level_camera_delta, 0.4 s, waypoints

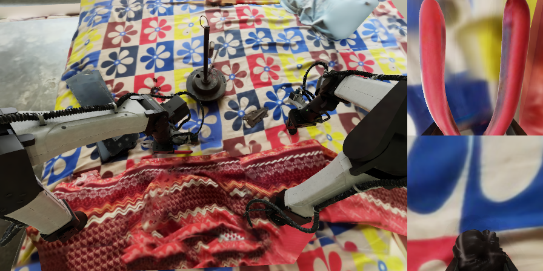R 385 558 272, -2 100 -1, 99 2 14, 36. L -125 561 184, -2 100 -2, 0 -2 -100, 56. Camera 577, 2 93 37, 100 -2 0

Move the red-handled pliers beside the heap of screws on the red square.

R500500500500500500493 L500453499502498499484
